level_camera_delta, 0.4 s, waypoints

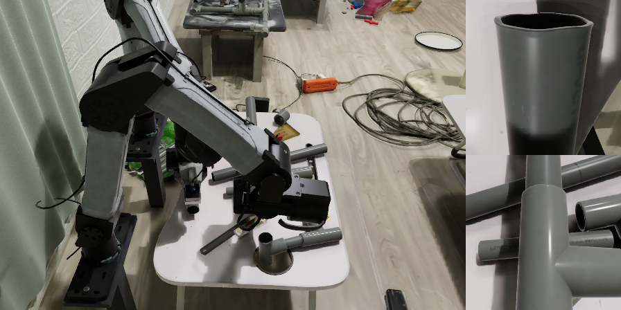R 51 573 571, -2 66 75, 100 2 1, 33. L -98 626 651, -3 100 4, -99 -2 -13, 26. Camera 653, 0 64 77, 100 0 0

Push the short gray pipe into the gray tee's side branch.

R500500500500500500467 L532393583495441495474
